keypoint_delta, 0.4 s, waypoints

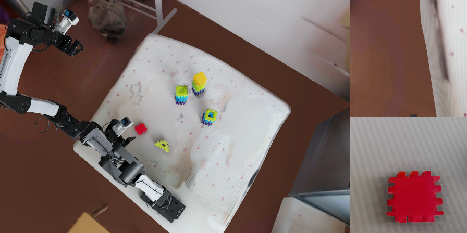R -219 1164 303, 57 71 42, 58 1 -81, 82. L -421 919 616, 29 88 39, 80 0 -60, 94. Camera 1234, 0 95 31, 100 0 0

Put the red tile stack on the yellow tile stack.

R540532527512494498506490504 L500500500504500497497500503
